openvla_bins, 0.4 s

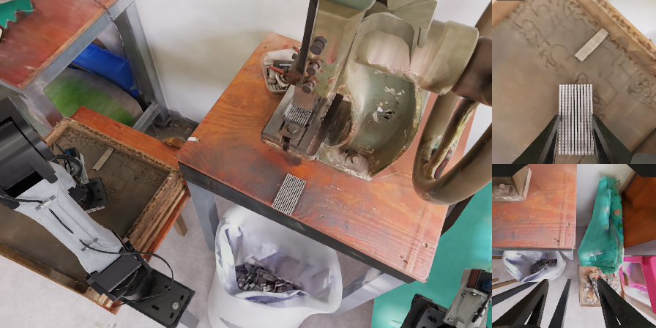R 323 247 591, 29 -12 95, 89 40 -22, 71. L -390 79 890, -15 5 99, 95 -28 16, 45. Camera 726, 0 -49 -87

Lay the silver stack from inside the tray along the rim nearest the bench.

128 128 128 128 128 128 195 156 123 130 128 157 178 95
